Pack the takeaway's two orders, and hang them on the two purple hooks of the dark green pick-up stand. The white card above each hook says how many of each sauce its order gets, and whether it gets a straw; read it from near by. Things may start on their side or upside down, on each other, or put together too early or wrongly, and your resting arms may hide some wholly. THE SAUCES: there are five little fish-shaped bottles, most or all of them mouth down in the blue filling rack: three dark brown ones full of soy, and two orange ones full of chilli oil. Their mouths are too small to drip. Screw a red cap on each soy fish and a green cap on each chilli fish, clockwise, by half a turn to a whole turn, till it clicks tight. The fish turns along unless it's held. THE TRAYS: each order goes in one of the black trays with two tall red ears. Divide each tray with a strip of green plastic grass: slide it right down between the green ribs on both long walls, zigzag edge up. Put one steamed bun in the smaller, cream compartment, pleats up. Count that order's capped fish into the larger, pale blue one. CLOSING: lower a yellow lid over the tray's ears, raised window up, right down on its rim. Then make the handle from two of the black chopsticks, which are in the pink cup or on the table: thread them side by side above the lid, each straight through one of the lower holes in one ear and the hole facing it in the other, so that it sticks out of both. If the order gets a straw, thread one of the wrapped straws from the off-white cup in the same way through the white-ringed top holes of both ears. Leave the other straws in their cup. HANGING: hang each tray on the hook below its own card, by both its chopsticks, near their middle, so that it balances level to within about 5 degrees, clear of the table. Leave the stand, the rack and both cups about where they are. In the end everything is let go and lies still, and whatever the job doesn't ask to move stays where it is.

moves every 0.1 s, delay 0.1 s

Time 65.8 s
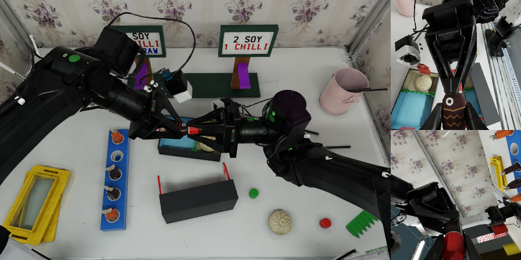C561 R497619318400501503500591457022 L492620318578561486498480402028

R500499499501500500516 L502499500
R500500499502500500511
R503501501503501500500 L497502495496499502500
R504501502504501500500 L496503495495499503500
R504501502504501500500 L496503495495499503500
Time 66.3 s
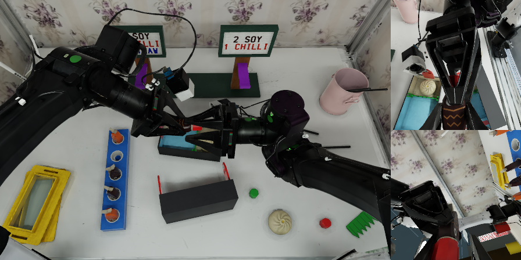C561 R496618318400501502500589455037 L494619319579560487496484401028

R513502501503500500500 L495509500491491509500
R522502500 L494516507488484515500
R542511499503507496500 L492528518483469526500
R555520497504513493500 L489538528480456534500
R563536494507522481500 L485550535480444538500
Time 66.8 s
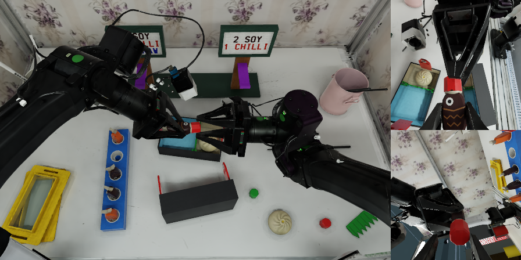C561 R507619319401503511498592460037 L494622319570571493518473406028

R564549495509528471500 L481559539482436539500
R565564496507527456500 L478560542489430535500
R568578497503525446500 L477554546498427532500
R572589496496516435500 L476549549509424526500
R576588491492507428500 L475549549516423522500
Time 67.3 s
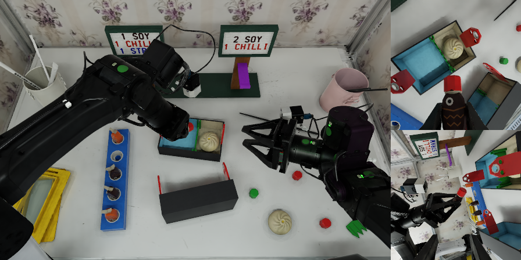C561 R534634319426546548536588470037 L492642330526594521589485456028

R579584486486492424500 L475550548524424516500
R582582480480481423500 L474549548530426511500
R582577476472470429500 L476549541529441508500
R580568472468463435500 L479547535526455505500
R563548473471467453500 L483542527520471503500
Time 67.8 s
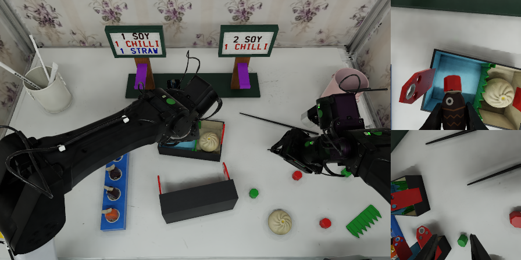C561 R557658319476594525591530472037 L488660340492588547598499517028

R546531475476473468500 L487538520515482503500
R528514479484484482500 L490530515511489504500
R517507485490491490500 L492524512508493504500
R509505488492496495500 L492517510506494505500
R506505489493498497500 L490513507505495506500
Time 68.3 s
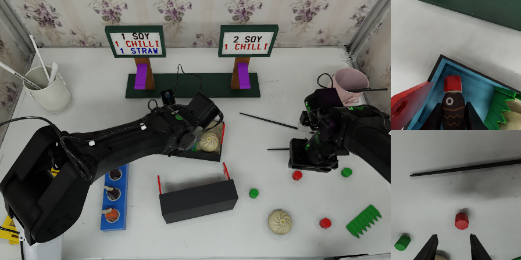C561 R568664315499600507600502492037 L487669344489584553595494529028

R504505490494500498500 L489511505504495507500
R503505491494500499500 L488511504504496507500
R503505492495501499500 L488511504503496507500
R502504494496501499500 L488512503503496508500
R501502497 L489510503502497507500
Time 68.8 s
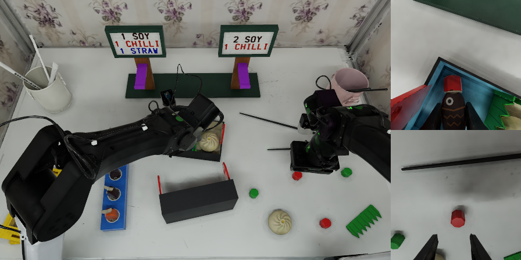C561 R569666313500600503600500492037 L486671345486583554595496531028

L491506502502497505500
L494501502502498503500
L496499501
hold
hold
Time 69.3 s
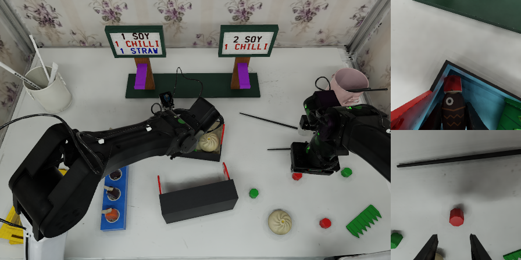C561 R569666313501600502600499492037 L485671345482581556594498533028

hold
hold
L500500499499500500514
L500500499499500500508
hold
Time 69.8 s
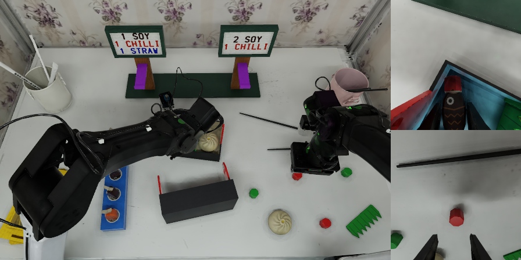C561 R569666313501600502600499492037 L485671345482581556594498533038

hold
hold
hold
hold
L502492498
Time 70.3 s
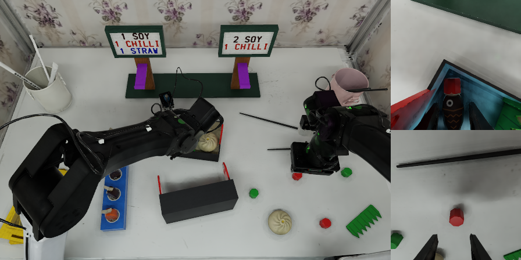C561 R569666313501600502600499491037 L485671345482581556594499533036

L503485496
L505467492
L507450489
L507428488502502498500
L504411487502502498500
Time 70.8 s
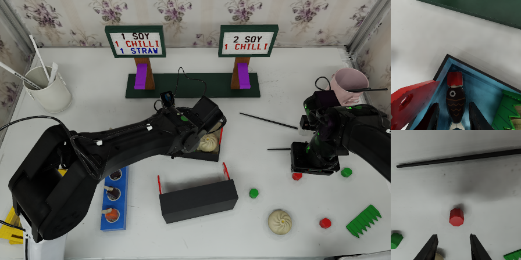C561 R569666313501600502600499491037 L486664342480582553595502532036

L483423474494514505500
L461444458484526514500
L439474438473542522500
L431491430467552525500
L430501431465559521500
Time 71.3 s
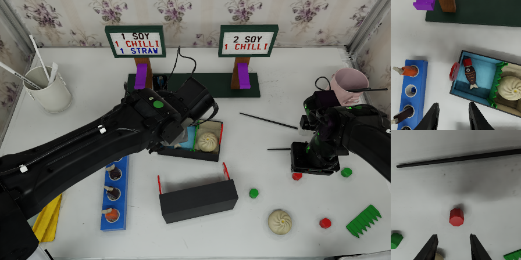C561 R569666313501600502600499491037 L472644328482588545598519502036

L437501435465564516500
L452505450466568510500
L464510463467571505500
L479518481470573500500
L489522493473573494500
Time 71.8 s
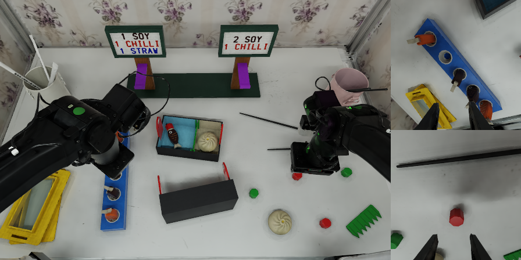C561 R569666313501600502600499491037 L449647311489598515568519429036

L498519498480562491500
L504516500486550490500
L508506500493533490500
L509500500497521491500
L508498500499511493500
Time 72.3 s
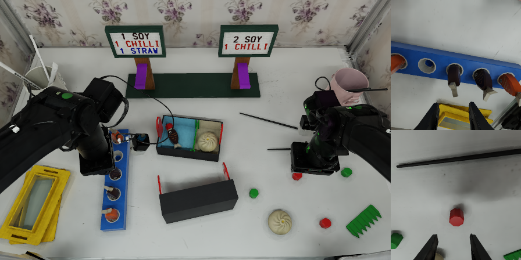C561 R569666313501600502600499491037 L446653311497600499522499402036

L507498501500506494500
L507498501500504495500
L506498501500502495500
L505498501500501496500
L504498502501500497500
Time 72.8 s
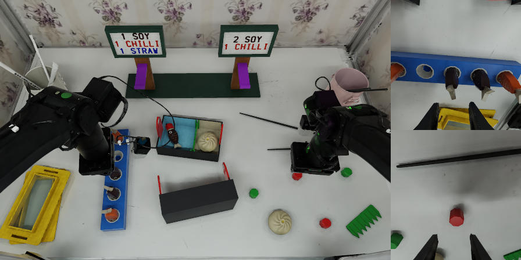C561 R569666313501600502600499491037 L447653310500600498517498401036

L502498502
L501498502
L500498501
L500498501
L500498501
L500498501
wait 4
R501504501500506501500 L499501501500491500500
R501508501500511501500 L498503502500482500500
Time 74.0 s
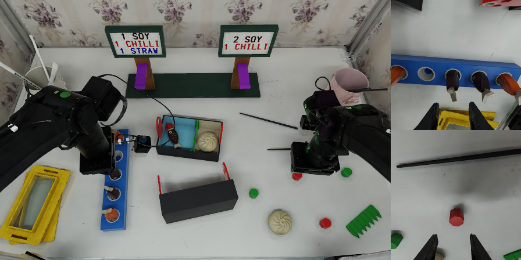C561 R569666313501600502600499491037 L447652311502600498518498402036

R501518501500512501500 L498509503500473500500
R501526500500511501500 L498516504499467499500
R501528498499508501500 L498525502499474500500
R501526499500505501500 L498534499497483500500
R500516501501503501500 L498539497497491501500
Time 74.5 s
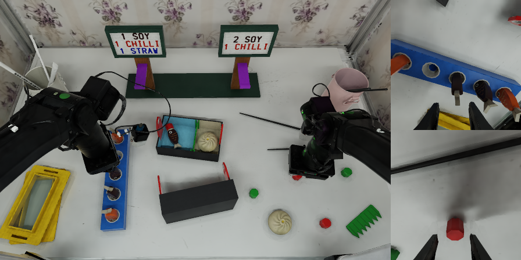C561 R569673313501600500598499481037 L447656313503600501545500411036

R500510501 L499539498497495501500
R500506500 L499532499498497500500
R500505498 L500525500
R500505496 L499518499
R500505495 L499514497
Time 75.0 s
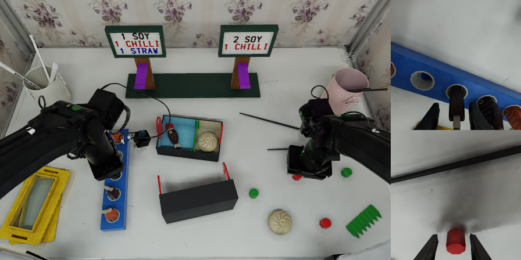C561 R569675314501600502598500480037 L448664313504600502548500412036

R500504495 L498512495497499501500
R499502497 L498512494496499501500
L498512493495499501500
L497512492495499501500
L498511493496499501500
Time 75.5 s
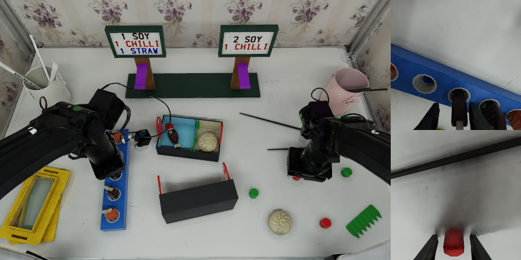C561 R569676313501600501598500479037 L448665313504600501548499412036

L498506495
L500502499
hold
hold
R500500500500500500495 L500500500500500500495
R500500500500500500495 L500500500500500500495
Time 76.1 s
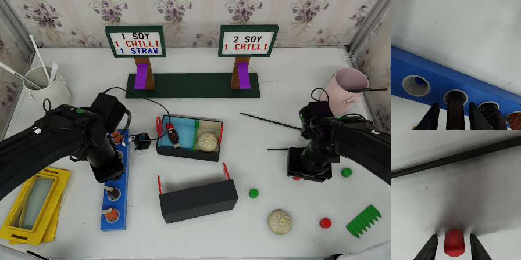C561 R569676313501600501598500479036 L447667312503600499549498413034

R500500500500500500490 L500500500500500500490
R500500500500500500490 L500500500500500500490
R500500500500500500490 L500500500500500500490
R500500500500500500490 L500500500500500500490
R500500500500500500490 L500500500500500500490
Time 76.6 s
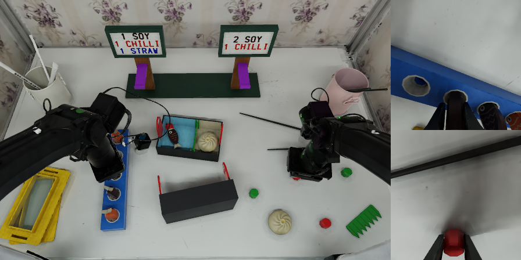C561 R569676313501600501598500479022 L447667312503600499549498413019

R500500500500500500490 L500500500500500500491
R500500500500500500495 L500500500500500500495
R500500500500500500495 L500500500500500500495
R499492500501500500495 L500491500500500500495
R498483500501499501505 L500482499500500500505
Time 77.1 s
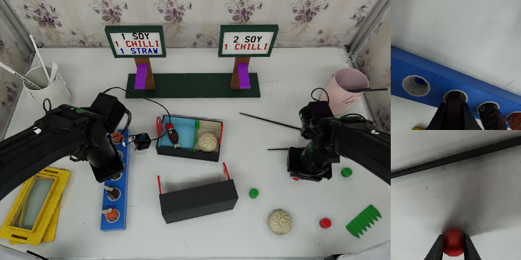C561 R569676313501600501598500479021 L447667312503600499549498413018

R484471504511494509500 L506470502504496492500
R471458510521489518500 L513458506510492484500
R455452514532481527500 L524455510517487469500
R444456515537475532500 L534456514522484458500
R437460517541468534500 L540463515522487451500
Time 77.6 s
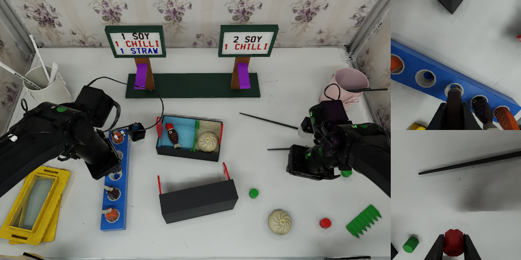C561 R560665313479595523597523491018 L451657313524596512558495419018

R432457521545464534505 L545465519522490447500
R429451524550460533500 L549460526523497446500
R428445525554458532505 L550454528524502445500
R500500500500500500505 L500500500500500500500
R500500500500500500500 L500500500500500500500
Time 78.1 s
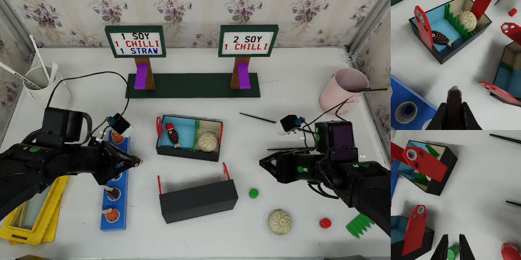C561 R541658316439567542579548538010 L462654315566569528561473425018

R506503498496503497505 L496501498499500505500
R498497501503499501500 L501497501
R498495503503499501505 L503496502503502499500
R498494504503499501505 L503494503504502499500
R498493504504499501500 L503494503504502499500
